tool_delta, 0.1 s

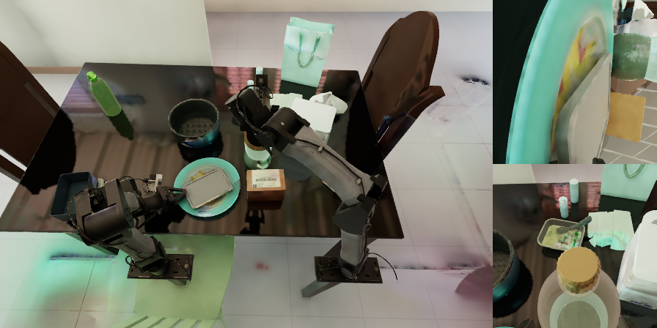R 33 569 532, 5 50 86, 100 0 -6, 54. L -247 883 415, 80 35 49, 30 -94 19, 22. Camera 923, -1 85 52, 100 1 0

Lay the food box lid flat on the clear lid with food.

R500500500500500500499 L500500500500500500499
